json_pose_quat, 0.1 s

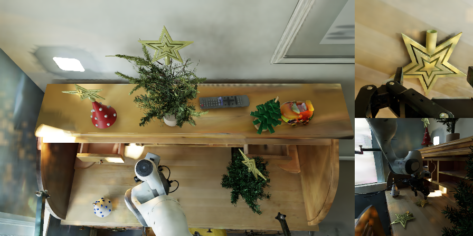R 559 311 50, 12 9 -99, -59 81 0, 83. Camera 295 53 1413, 40 12 -91, 20 -98 -4
{"arm": {"position": [0.559, 0.311, 0.050], "rotation": [0.072, -0.307, 0.949, 0.024], "gripper": 0.083}}

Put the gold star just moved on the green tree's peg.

{"arm": {"position": [0.559, 0.312, 0.042], "rotation": [0.072, -0.307, 0.949, 0.023]}}
